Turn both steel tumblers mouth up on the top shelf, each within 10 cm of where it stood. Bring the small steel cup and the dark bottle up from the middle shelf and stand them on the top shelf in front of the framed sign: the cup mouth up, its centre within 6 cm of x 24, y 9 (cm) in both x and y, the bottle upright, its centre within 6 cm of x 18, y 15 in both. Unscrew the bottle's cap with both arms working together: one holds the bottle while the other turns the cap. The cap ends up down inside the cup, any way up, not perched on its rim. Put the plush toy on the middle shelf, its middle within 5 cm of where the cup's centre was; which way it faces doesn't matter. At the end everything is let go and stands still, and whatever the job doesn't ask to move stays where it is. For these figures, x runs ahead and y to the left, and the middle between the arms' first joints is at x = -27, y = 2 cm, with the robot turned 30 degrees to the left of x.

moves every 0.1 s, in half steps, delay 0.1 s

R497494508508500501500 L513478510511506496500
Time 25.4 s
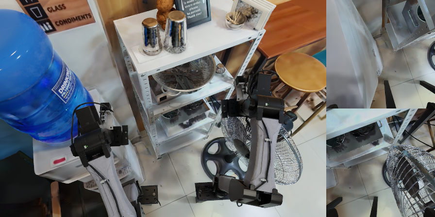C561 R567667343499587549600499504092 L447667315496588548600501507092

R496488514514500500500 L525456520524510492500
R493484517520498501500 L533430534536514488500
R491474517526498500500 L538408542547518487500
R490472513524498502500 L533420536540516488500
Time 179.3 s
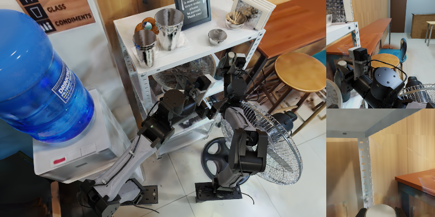C561 R569650402506469595600506496030 L541630338584502554554502416091

R486454423498482486490 L504564464505522493500
R480454420500480488490 L497566467506522491500
R477454417500478488490 L493566468506522491500
R475458415500478490490 L489566470506520491500
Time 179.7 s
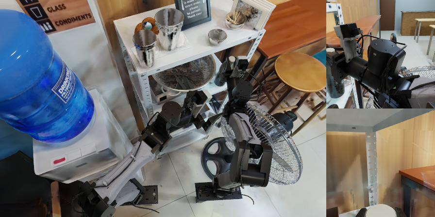C561 R569650396499476597600502501030 L542642333589503546546502411091

R474460411500478490490 L484564473506520489500
R470462408499478492490 L480564473506520489500
R466466406499478492490 L476568474504520488500
R473468427503482492490 L483540477504516488500
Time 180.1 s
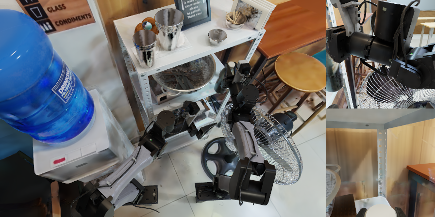C561 R565648385489483598599500511030 L539658330592502538538501408091

R473472425503482494490 L479538478504516488500
R472476421503482494490 L475542480504516488500
R471478414503482496490 L471556481501514492500
R464472407505482497490 L468566487497512495500
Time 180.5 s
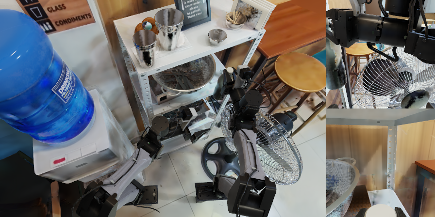C561 R562648377482488598598500518030 L535667329594500533533500406091

R460472407505480497490 L467568493497510495500
R469478428505484497490 L476552496497508495500
R465488426502482498490 L486546498494506499500
R460498419500480500490 L492536499492504499500
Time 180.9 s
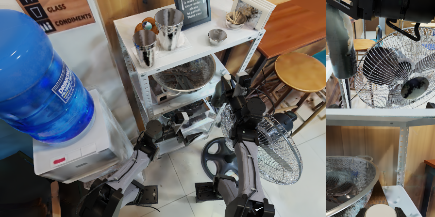C561 R557646367474489596597499526030 L531675329595500531531498405091

R460500419500482502490 L490534500492500501500
R455494412500480502490 L492536501489500502500
R453494414502478502490 L494532499489500502500
R452502417500478502490 L496530499492502501500
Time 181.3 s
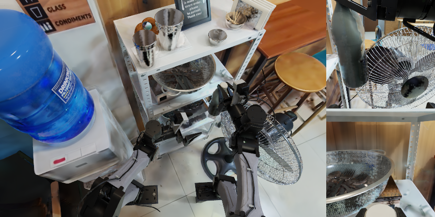C561 R552647357468493594595500532030 L530676330595499531531498405091

R457506428499480504490 L496530497492502501500
R461500439502482502490 L496530497492502501500
R466496446504482503490 L496528497492502501500
R469490451506484501490 L496524497492500501500
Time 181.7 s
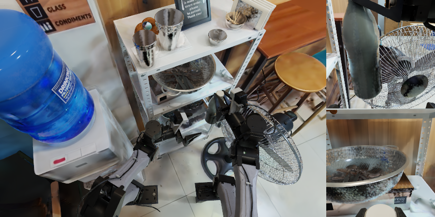C561 R548648349462495592592501538030 L530677330595500531531497405091

R473486455508486501490 L498512498
R474486457510488502490
R476486460510490502490
R476486460510488502490
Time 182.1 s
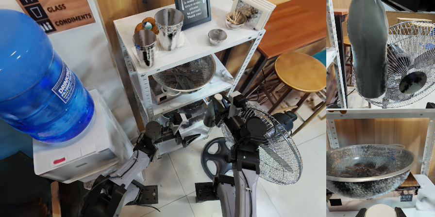C561 R546648346459495591591501541030 L529680329595501531531494405091

R478484462510490502490
R479486464510490502490
R482488471510492502490
R486488475510492502490
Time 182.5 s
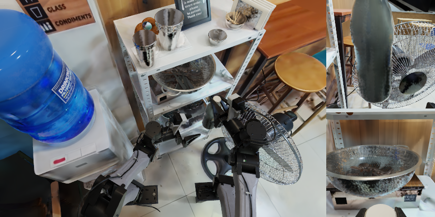C561 R544648343457495590590501543030 L529680329595501531531494405091

R487488478508492501490
R487488478510492502490
R487486478510494502490
R491486480510496502490
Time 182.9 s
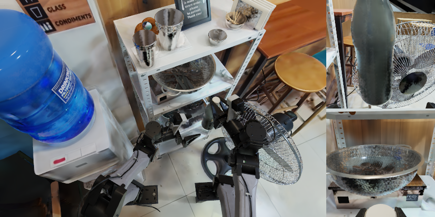C561 R543648342456494589590501544030 L529680329595501531531494405091

R494482487508496501490
R497486493506498501490
R498490498
R500492500
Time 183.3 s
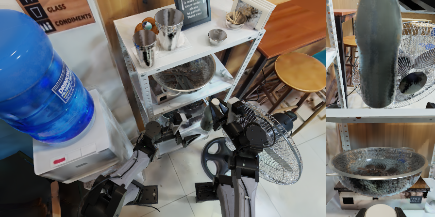C561 R542647339454492588589501546030 L529680329595501531531494405091

R502496502
hold
hold
hold
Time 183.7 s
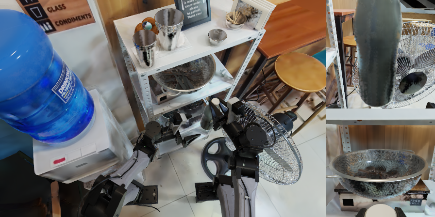C561 R542646339454491588589500546030 L529680329595501531531494405091

hold
L520496513502498500489
L542496529504494501489
L540494531504494501494
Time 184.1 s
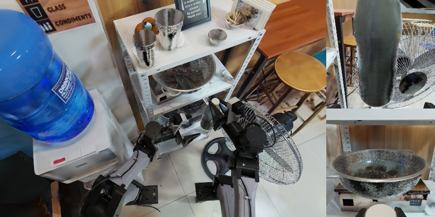C561 R542646339454490588589500546030 L529680329595501531531494405087

L547484534508496499500
L545470534512496498500
L544468529514496498500
L540472527512496498500
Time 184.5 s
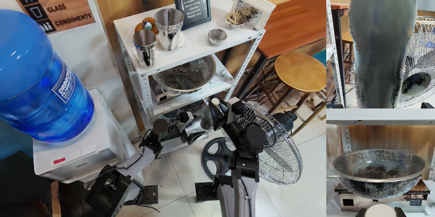C561 R542646339454490588588500547030 L536682332595504531531492405081

L537474524512496498500
L536478526512498498500
L533476523512498498500
L529476521511498498500
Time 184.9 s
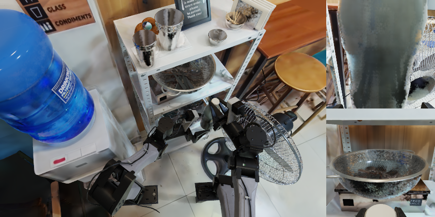C561 R542646339454490588588500547030 L541682334595504531531493405081

L530474517511500496500
L530474517511500496500
L530478517511500498500
L526476516511500498500
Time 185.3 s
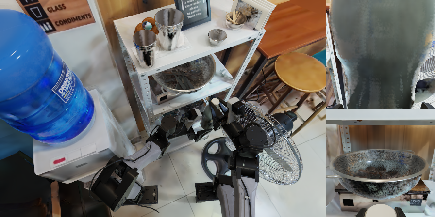C561 R542646339454490588589500547030 L543682335595505531531494405081

L520474513511500496500
L516478513509500497500
L514480512509500497500
L516480513509500497500
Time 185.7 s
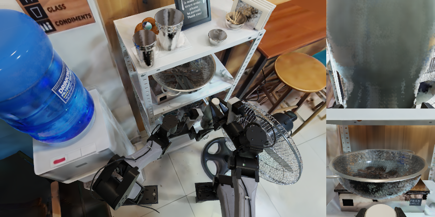C561 R542646339454490588589500546030 L544681335595504531531495405081

L514480512509500497500
L513484508509500497500
L507490505507500497460
L504494503504498499460
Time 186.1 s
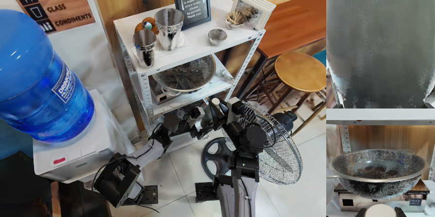C561 R542646339454490588589500546030 L546680337595503530531497405071

L502496502502498498460
L500496502500498500460
L500496502500498500460
hold
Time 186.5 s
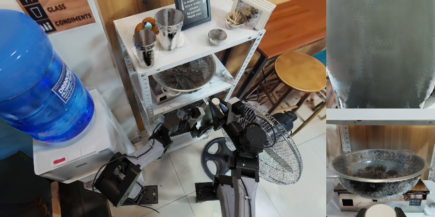C561 R542646339454490588589500546030 L546680337595502530531498405061

hold
L500496502
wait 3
R500500498500500500519
R500500498500500500519
R500502500500498500517
L499494496
R499506504 L499490494505504497490
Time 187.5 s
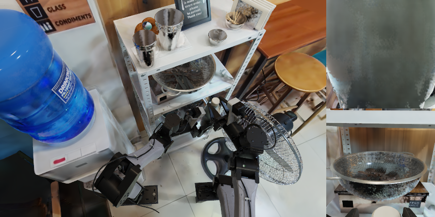C561 R542645339454489588589498546048 L546681338594504533533497406061

R499508504 L499488494505504497490
R499508504 L499490494505504497490
R505508483492496501500 L499490496505504497490
R511506459489490502500 L499490496505504497490
R519500454485496508500 L495498507507504497490
